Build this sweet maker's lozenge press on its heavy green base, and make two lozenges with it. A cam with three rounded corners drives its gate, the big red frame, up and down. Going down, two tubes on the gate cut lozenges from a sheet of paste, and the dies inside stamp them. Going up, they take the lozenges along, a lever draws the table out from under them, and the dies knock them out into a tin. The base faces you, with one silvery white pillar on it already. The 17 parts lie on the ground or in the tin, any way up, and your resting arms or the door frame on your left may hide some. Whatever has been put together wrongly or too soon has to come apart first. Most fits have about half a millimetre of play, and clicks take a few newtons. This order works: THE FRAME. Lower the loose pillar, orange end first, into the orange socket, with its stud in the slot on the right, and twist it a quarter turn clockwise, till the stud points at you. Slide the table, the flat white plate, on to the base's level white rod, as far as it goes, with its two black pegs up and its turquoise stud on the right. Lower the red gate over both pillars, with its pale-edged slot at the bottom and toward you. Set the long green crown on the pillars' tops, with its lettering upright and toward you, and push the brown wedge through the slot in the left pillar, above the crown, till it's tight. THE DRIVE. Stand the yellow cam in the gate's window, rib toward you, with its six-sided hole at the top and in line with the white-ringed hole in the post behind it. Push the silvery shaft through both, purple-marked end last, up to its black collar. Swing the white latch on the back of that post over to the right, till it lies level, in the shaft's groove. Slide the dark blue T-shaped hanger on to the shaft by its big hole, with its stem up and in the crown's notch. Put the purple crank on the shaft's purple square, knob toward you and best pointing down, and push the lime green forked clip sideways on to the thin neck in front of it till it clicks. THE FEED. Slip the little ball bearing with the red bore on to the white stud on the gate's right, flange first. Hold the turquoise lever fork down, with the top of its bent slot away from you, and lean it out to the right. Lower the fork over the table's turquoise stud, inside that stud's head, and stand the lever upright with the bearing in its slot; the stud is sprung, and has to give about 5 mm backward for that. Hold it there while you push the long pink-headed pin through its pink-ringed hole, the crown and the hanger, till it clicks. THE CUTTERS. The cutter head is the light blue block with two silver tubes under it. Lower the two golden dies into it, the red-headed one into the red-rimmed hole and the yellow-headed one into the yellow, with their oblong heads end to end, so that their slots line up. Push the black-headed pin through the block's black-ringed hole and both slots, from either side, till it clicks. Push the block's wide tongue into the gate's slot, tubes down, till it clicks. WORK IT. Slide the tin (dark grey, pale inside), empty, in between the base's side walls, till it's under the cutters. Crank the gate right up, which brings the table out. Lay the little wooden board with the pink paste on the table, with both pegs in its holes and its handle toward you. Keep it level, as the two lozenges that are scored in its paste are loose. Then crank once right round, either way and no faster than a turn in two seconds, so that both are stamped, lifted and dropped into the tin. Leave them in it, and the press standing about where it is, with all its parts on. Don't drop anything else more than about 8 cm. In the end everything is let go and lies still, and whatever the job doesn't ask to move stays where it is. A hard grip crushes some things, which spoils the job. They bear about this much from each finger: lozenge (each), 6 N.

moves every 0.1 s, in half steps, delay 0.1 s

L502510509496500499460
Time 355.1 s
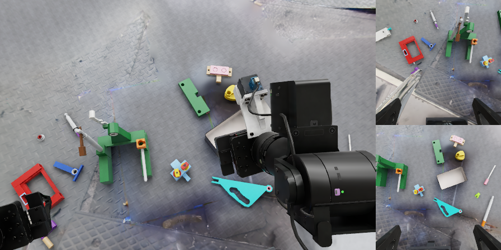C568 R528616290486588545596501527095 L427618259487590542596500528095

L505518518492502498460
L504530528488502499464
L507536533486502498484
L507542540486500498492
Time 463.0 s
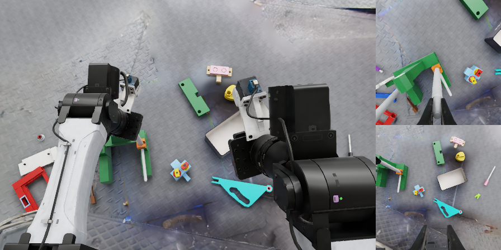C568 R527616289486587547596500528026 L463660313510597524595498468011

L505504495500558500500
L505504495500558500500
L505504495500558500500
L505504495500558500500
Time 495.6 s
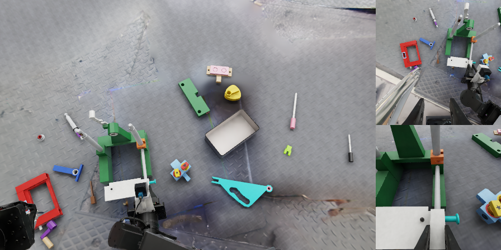C568 R469700279484551584599504516020 L428619258488591541596500528035

R500500508
R500500506
R499500504
R499500504
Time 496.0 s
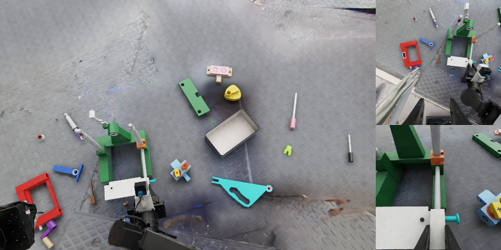C568 R469700280484551584599504516020 L428619258488591541596500528035

R501500504
hold
hold
hold
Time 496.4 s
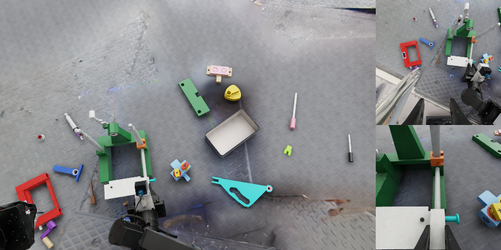C568 R469700280484551585599505516020 L428619258488591541596500528035

hold
R500498506
R499498512502502501490
R498498522
R496496530
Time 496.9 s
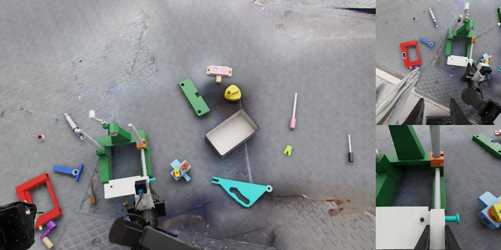C568 R468700281484551585599505516020 L428619258488591541596500528035

R495496534
R495496534
R495496534
R495496534
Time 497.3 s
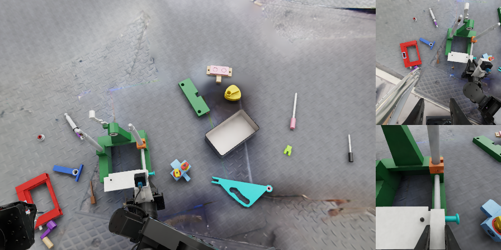C568 R468700286484551585599505515020 L428619258488591541596500528035

R495496534
R495496534
R494496536
R494496536
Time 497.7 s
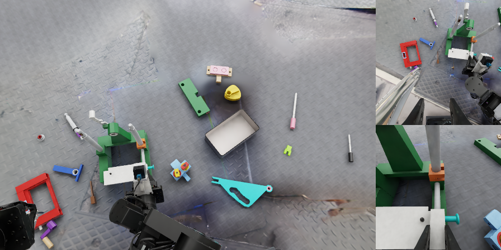C568 R467700291484551585599505515020 L428619258488591541596500528035

R494496536
R494496536
R493496538
R494496536
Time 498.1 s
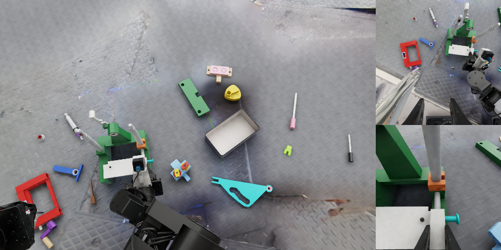C568 R466700296485551585599505515020 L428619258488591541596500528035

R495496526
R496496522
R496496520
R495496524
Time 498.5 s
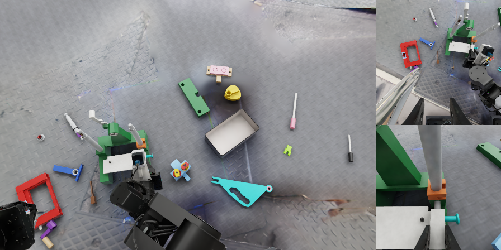C568 R465700300484551585599505515020 L428619258488591541596500528035

R496496520
R497496518
R498496516502500501490
R498494516
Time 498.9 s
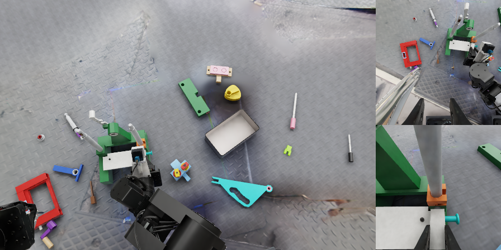C568 R465700302484551585599505515020 L428619258488591541596500528035

R498494516
R497494512
R497494510
R498494508
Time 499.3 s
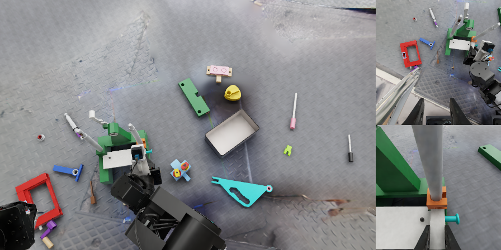C568 R465700304484551585599504516020 L428619258488591541596500528035

R498494508
R498494508
R498494508
R498494508
R498494508
R498494508
R498494508
R498494508
R498494508
R498494508
R498496506501502502524
R498496506501500502524
R499498504501500502520
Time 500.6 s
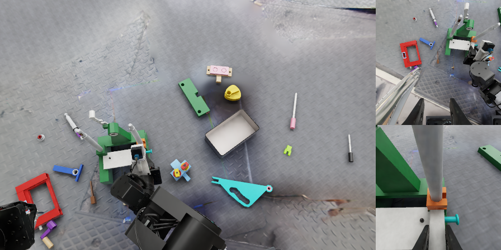C568 R465699305485550586599505515032 L428619258488591541596500528035

R498510485
R496518476495494495500
R496520476493494494500
R496520476493494494500
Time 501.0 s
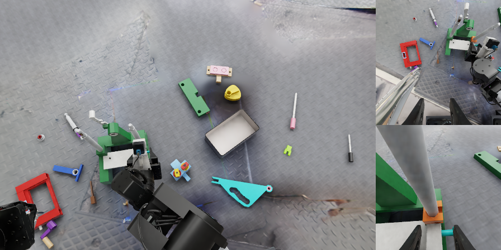C568 R465697308486547587599507512043 L428619258488591541596500528035

R498520477493494494500
R500520479493494494500
R502518484493496496500
R502512492495498496500
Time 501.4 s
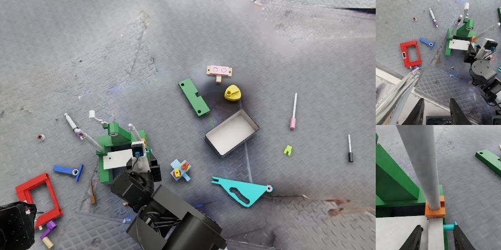C568 R465698306486548586599505514043 L428619258488591541596500528035

R501508496
R499504498
hold
hold
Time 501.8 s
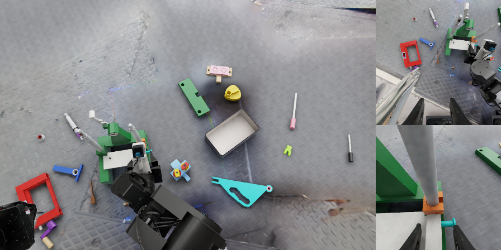C568 R466700305486550586599504514043 L428619258488591541596500528035

hold
hold
hold
R502490480 L492502506495486503514
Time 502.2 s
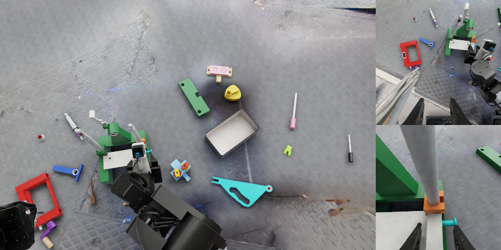C568 R465700305485550585599504514043 L428619258488591541596500528035

R503482459500498500500 L484504512490472505514
R505472445 L468514526488458507508
R505456447501500502500 L452524536488448507500
R506432464507492496500 L440534541488442505500
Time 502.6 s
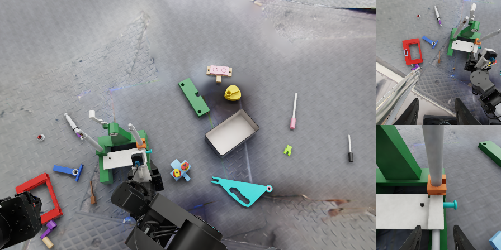C568 R466701297483553583598502519043 L426621260484592535593503537048

R506414479514484487500 L437536546492440506500
R508404486518476480500 L434538550495440509500
R502404486520468474500 L436540550499440512500
R499408481519464470500 L433544552501440513500
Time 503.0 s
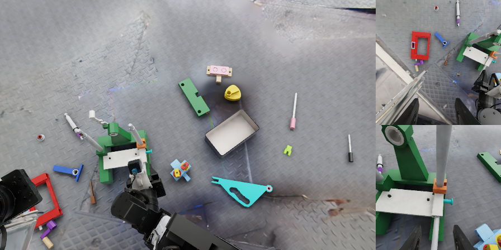C568 R467690292479550584596496527043 L419629267476594522580507560049

R498412479518460468500 L433546552501440513500
R496416476518460466500 L433550552502440515500
R498420477516458465500 L434554548502440515500
R497446482512468472500 L451536534502456513500
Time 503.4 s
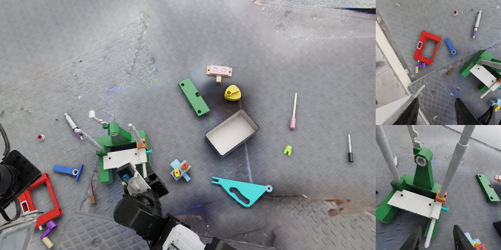C568 R467677289470547583588481543043 L410638274468594511561511578049

R499450481510470472500 L451536532504456516500
R502450480511468470500 L449540531503454518500
R503452482509474476500 L455534527502462515500
R501438484512472479500 L455550527499460516500
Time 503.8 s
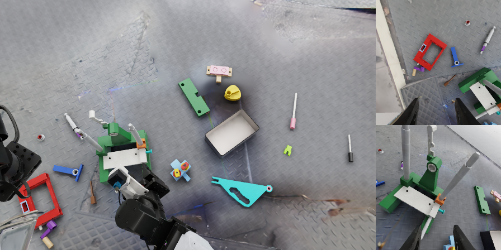C568 R467669286463547580577468555043 L405646278463593504543513589049

R501438484513470477500 L453556526501458517500
R498444487510474480500 L457544521501462517500
R496430486512472480500 L456554523501462519500
R492424485514468479500 L453558520500458521500
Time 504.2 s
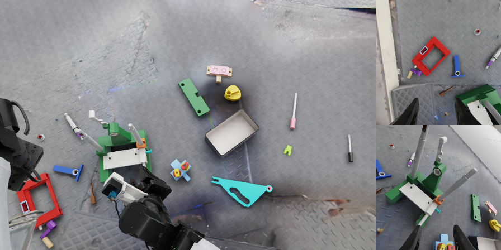C568 R468663283458549576565457563043 L400655282459591497527515595049

R493430488513472483500 L456548516501464519500
R495426488513472483500 L456558515500462521500
R498426487514470481500 L455562512502460521500
R499430489513474483500 L459554511500464521500
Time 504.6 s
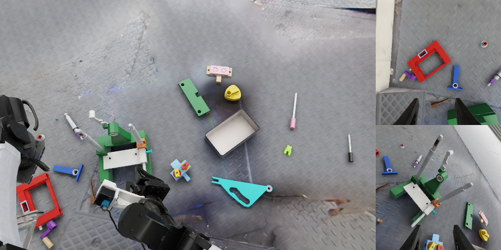C568 R467656280453550572550448569043 L395664285455589491510515598049

R499424487513472483500 L458566509500462523500
R500424485514470481500 L459570507499462525500
R501430488513474483500 L462562504499464525500
R502426486513472483500 L463568500501464525500
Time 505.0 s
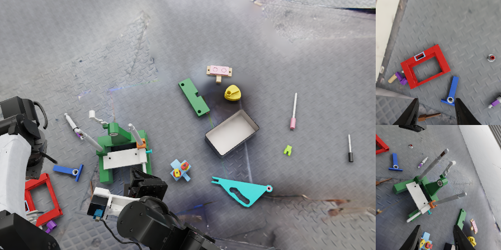C568 R467648278448552568535440572043 L391675288451585484492514599049

R504424485514470481500 L463570498501464527500
R504426485513472485500 L465564498501466527500
R505424483513472485500 L466574496500466529500
R506426479513470483500 L469578493499466531500
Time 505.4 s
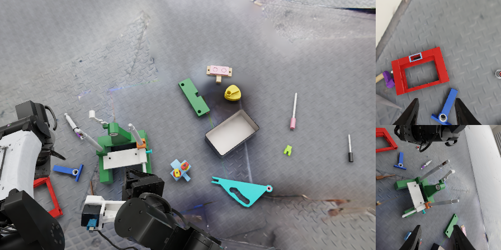C568 R467640276445555563519434573043 L387687289447582477475511596049

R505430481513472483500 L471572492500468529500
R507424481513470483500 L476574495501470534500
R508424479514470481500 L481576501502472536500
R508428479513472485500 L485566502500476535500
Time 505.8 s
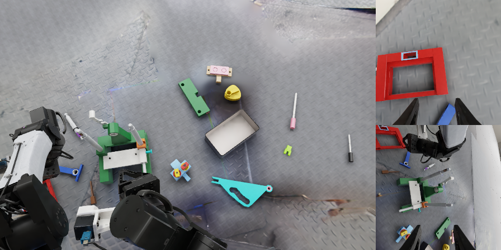C568 R467632274442558558501430572043 L384699289443576470460506591049

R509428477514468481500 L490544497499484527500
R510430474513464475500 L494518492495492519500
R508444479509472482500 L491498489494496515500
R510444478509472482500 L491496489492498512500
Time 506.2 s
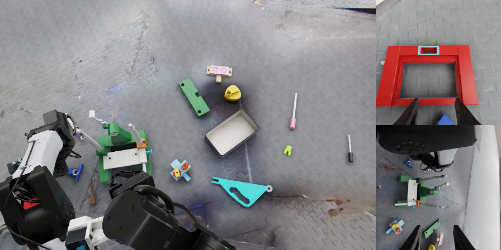C568 R467621271440560552484427566043 L383707290438572468453499588049

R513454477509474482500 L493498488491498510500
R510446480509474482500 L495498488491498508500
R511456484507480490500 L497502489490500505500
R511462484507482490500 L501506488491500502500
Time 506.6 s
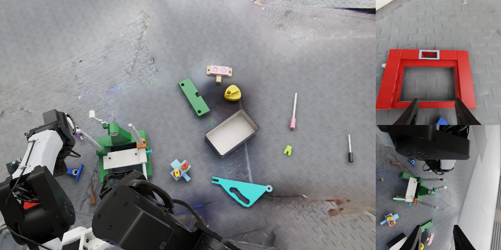C568 R467615269439564547470426561043 L382706290436569467452497587049

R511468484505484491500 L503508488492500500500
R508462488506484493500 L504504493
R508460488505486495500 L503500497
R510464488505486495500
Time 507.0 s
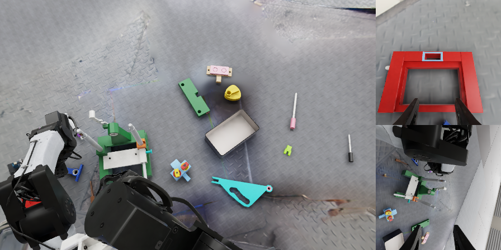C568 R467612267440567544461428557043 L382707289435567464451500587049

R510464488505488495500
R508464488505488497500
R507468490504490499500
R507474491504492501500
